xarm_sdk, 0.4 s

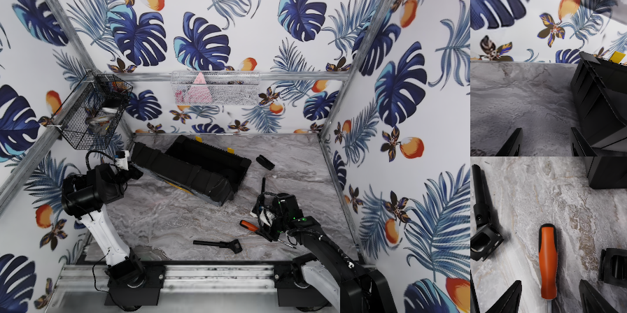R 177 -162 65, 25 60 -76, 90 -43 -5, 60. L 488 406 82, 88 -44 -19, -38 -88 26, 50. Camera -125 -60 894, 63 0 -78, 0 -100 0
right.set_servo_cartesian([177.3, -161.5, 64.7, -176.5, -40.5, 62.0])
right.set_gripper_position(557)
left.set_servo_cartesian([488.4, 406.2, 81.8, 125.5, -71.0, 29.5])
left.set_gripper_position(458)

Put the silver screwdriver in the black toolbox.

right.set_servo_cartesian([183.6, -156.2, 73.7, -179.1, -43.1, 64.2])
right.set_gripper_position(551)
left.set_servo_cartesian([488.3, 406.1, 81.8, 125.5, -70.9, 29.5])
left.set_gripper_position(457)
